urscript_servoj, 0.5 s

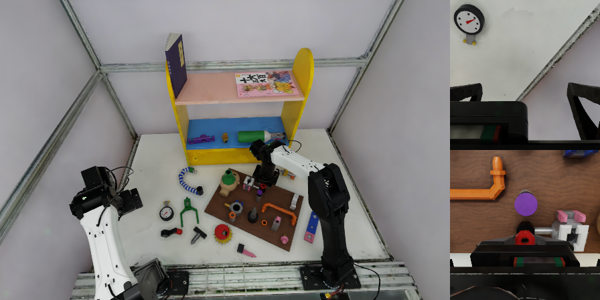R joints 28 122 99 -67 0 55, 362 -115 59, 1 0 -100, 46 89 0, 27. L joints 28 62 68 -73 -1 1, 197 415 217, 35 22 -91, -47 88 3, 93. Camera -118 62 877, 65 -1 -76, -3 -100 -2
servoj([0.4899, 2.1344, 1.7304, -1.1655, 0.0028, 0.9559]) # right
rq_move(180) # right
servoj([0.4961, 1.0873, 1.1891, -1.2654, -0.0251, 0.0165]) # left
rq_move(0) # left

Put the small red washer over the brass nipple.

servoj([0.4914, 2.1451, 1.7246, -1.1520, 0.0056, 0.9555]) # right
rq_move(210) # right
